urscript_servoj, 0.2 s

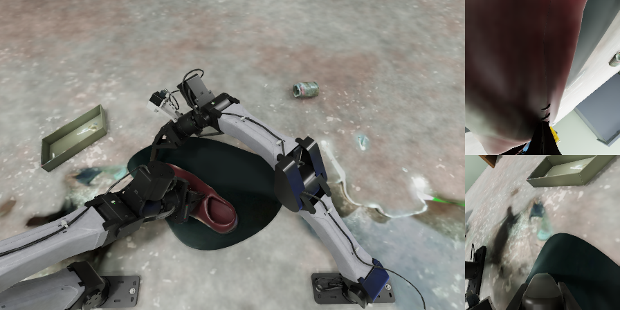R joints 43 150 139 -39 -48 -1, 374 192 114, -18 84 -51, 80 -18 -57, 32. L joints -43 72 32 -4 13 -116, 221 71 86, 36 -63 -69, 80 -18 57, 0. Camera -4 1 724, 48 -3 -88, -1 -100 2
servoj([0.7420, 2.6144, 2.4185, -0.6784, -0.8323, -0.0124]) # right
rq_move(168) # right
servoj([-0.7549, 1.2537, 0.5498, -0.0739, 0.2254, -2.0195]) # left
rq_move(255) # left

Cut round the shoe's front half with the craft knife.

servoj([0.7133, 2.6750, 2.4519, -0.6769, -0.7411, 0.0802]) # right
rq_move(255) # right
servoj([-0.7511, 1.2596, 0.5473, -0.1035, 0.2258, -2.0140]) # left
